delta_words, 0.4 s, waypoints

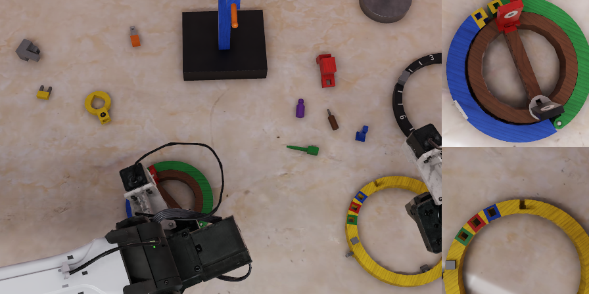R 280 714 209, -18 91 38, 90 0 43, 24. L -74 753 182, -5 87 49, 93 -14 35, 0. Camera 845, 0 92 39, 100 0 0

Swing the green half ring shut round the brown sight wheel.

R tipaway 0 close 1 L right 4 up 6 away 5 tipaway 2 cw 1 tipright 1
